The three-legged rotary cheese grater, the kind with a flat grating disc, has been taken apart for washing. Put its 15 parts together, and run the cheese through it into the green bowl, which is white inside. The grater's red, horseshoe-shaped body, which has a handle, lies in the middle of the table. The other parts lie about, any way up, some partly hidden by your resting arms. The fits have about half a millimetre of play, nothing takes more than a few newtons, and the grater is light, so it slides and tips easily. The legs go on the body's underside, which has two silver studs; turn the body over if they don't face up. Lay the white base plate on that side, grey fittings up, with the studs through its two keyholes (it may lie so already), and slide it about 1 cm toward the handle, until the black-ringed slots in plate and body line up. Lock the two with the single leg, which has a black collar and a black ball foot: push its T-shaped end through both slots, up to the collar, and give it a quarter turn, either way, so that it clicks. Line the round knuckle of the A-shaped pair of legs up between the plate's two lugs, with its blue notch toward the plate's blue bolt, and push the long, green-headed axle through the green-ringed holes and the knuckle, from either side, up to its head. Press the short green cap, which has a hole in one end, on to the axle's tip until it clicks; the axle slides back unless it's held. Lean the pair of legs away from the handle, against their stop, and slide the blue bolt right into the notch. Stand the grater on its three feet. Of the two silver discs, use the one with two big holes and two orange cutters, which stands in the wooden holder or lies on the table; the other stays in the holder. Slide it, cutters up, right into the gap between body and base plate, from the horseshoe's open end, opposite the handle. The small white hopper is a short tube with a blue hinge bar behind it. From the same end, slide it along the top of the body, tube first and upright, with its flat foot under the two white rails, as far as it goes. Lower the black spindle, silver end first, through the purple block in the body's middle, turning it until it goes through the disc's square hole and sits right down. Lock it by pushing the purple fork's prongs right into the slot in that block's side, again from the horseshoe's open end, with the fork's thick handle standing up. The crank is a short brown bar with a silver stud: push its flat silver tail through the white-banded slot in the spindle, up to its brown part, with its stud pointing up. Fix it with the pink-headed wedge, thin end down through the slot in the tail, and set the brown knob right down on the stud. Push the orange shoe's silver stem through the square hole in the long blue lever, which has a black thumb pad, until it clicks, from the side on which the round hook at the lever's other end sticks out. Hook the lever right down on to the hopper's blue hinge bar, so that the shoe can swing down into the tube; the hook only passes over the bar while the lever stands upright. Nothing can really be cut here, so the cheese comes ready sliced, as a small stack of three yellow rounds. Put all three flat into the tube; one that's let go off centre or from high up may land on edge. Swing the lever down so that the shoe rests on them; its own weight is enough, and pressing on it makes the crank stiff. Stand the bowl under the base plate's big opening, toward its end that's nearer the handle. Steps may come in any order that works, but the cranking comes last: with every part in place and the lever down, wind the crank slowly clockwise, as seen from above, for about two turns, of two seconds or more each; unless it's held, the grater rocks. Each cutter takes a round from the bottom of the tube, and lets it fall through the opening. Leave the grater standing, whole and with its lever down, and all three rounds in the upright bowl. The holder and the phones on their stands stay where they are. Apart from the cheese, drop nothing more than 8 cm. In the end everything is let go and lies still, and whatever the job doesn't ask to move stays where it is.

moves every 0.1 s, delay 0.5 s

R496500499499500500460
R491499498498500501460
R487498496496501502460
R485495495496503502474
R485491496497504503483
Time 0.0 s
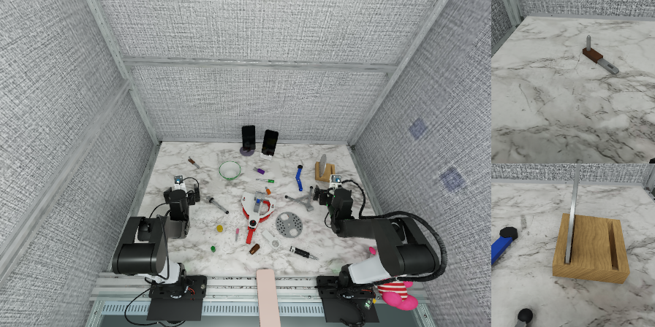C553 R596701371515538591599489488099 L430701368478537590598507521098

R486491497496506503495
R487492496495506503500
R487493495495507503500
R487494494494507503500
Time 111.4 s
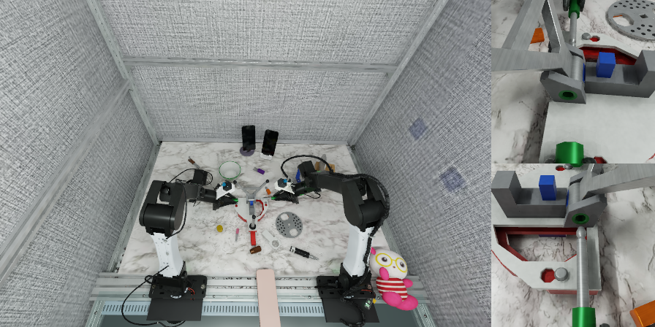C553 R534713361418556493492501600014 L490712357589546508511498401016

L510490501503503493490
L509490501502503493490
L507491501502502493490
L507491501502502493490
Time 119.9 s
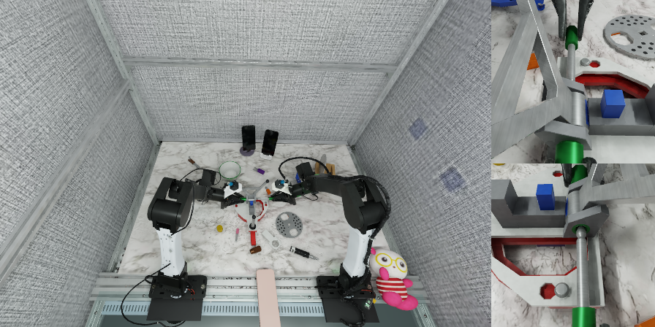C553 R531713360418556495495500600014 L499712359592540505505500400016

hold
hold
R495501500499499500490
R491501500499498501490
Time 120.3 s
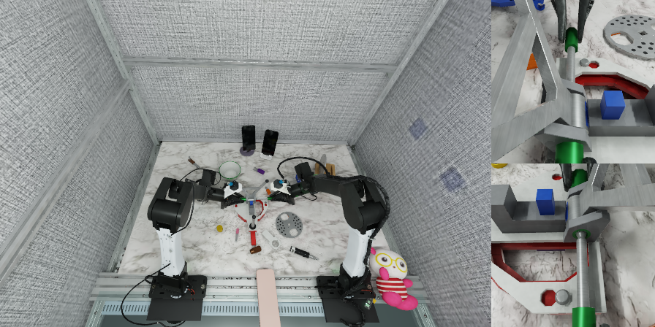C553 R530713360417556495494500600014 L499712359592540505505500400016

R487500501
R485501501
R484501501
R487501502
R488501502
R488501502
R489501502
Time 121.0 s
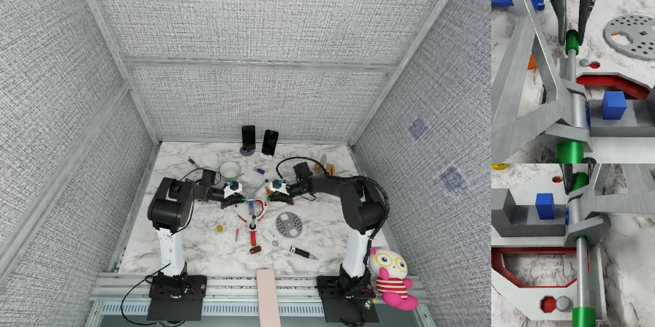C553 R528712360418557495494500600014 L499712359592540505505500400016

R488501502
R488501503
R489501503
R491501503
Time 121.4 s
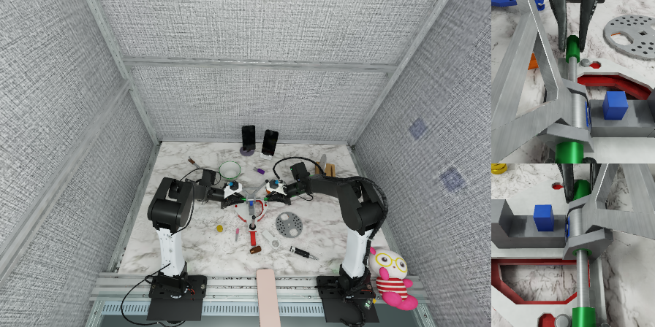C553 R525712359418557495494500600014 L499712359592540505505500400016

R494501503
R495501503
R495501503
R495501503
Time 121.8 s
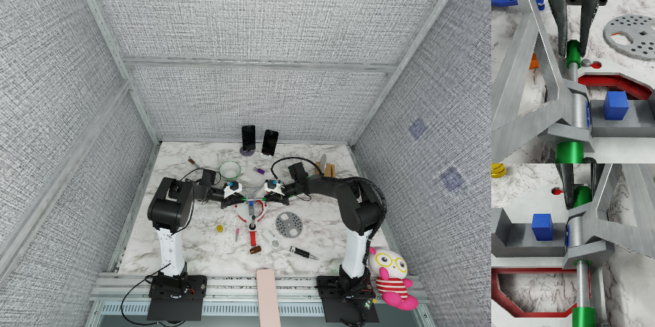C553 R523712359418557495494500600014 L499712359592540505505500400016

R496501503
R498501502
hold
hold
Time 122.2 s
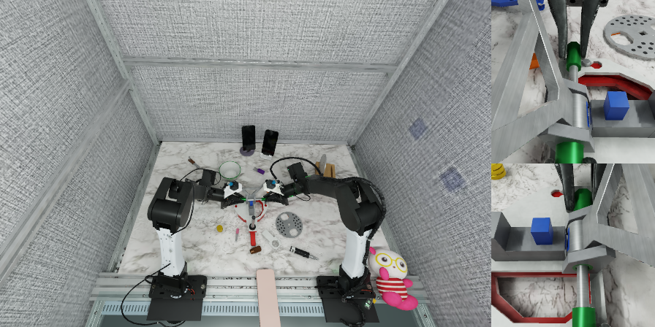C553 R522713359418557495494501600014 L499712359592540505505500400016

hold
R498500501
R495499499501501499490 L501500499
R491499500 L501500499500500499490
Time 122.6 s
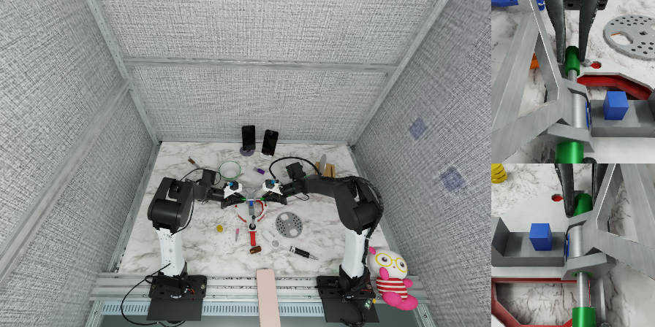C553 R521713359417556493493501600014 L499712359592540505505500400016

R489499500 L501500499
R492499499
R492499499
R493500499
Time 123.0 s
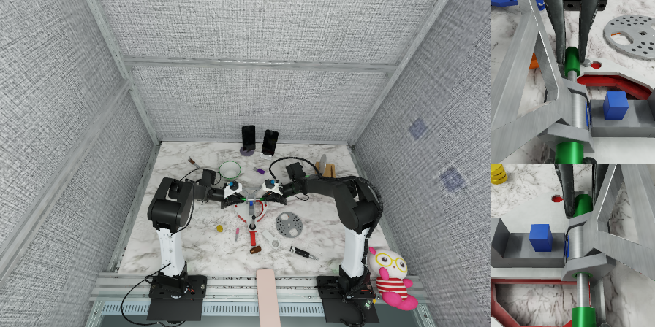C553 R521713359417555493493502600014 L499712359592540505505500400016

R492500498
R491499498
R491499498
R492499498
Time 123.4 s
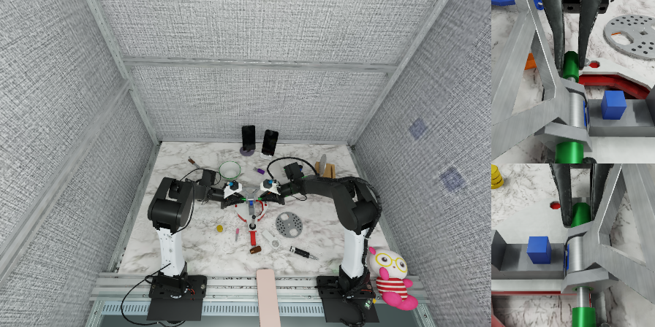C553 R518713359417556494494501600014 L499712359592540505506500400016

R494499499
R496499499
R496499499
R496499499
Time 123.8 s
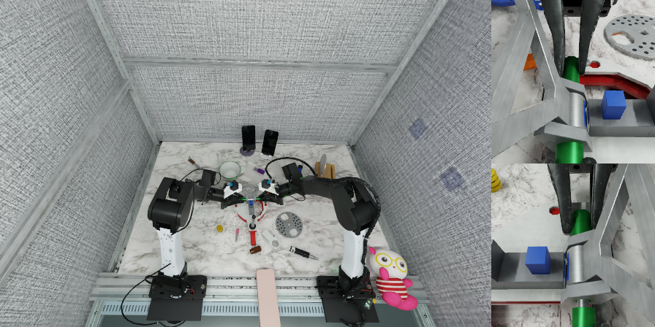C553 R516713359417556494494501600014 L499712359592539506506500400016

R496499499
R496499499
R496499499
R497499499
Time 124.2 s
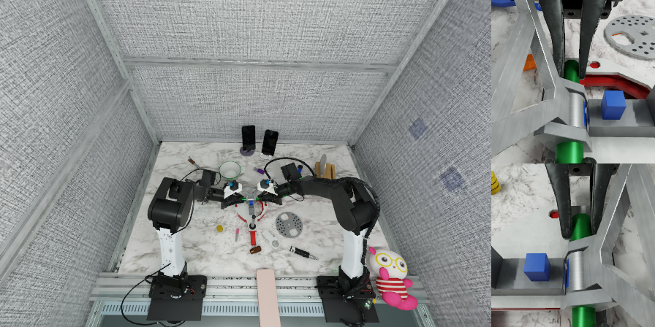C553 R516713359417556495494501600014 L499712359592539506506501400016

R498500499 L501500498
R498500498 L501500498
R498499499 L501500498
R498500499 L501500498
R498500499 L501500498
R498499498 L501500498
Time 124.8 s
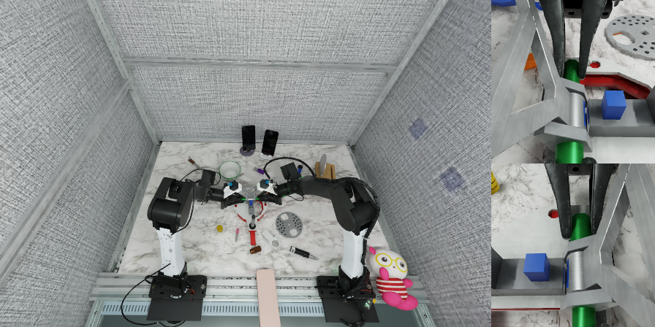C553 R516713359418556495494501600014 L499712359592539506506501400016

R498500499 L501500498
R498500499 L501500498
R498499499 L501500498
R498500498 L501500498
R499500499500500500514 L501500499500500500514
R500500500500500500514 L500500500500500500507
R500500500500500500512 L500500500500500500505
R507501504 L495502505
R512500506 L492502506500497502500
R515499507 L490501507500497502500
R515497505 L489500507500497502500
R517496505 L488499507499497502500
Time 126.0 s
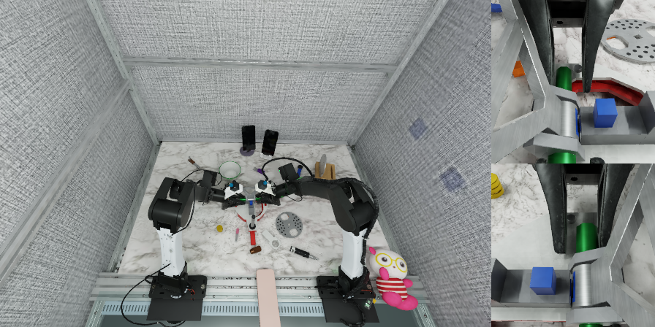C553 R513712358418556493492500600026 L500712358593538504504501400024

R518496503 L487498506499497502500
R518494502 L487497506499497502500
R518492502 L486496507500496502500
R518490502 L486495508500496503500
R522486501 L486494509501496503500
